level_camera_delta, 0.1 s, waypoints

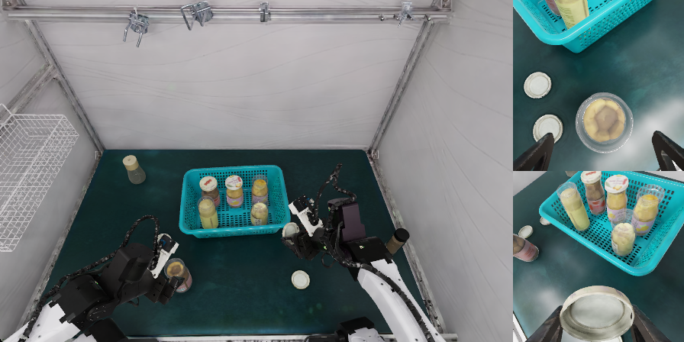R 103 699 375, -62 63 47, 71 19 68, 58. L -229 757 296, 32 78 54, 84 3 -55, 88. Camera 895, 1 76 65, 100 -1 0

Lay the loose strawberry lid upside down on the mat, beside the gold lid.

R539538492480506483485 L508521514504497497499
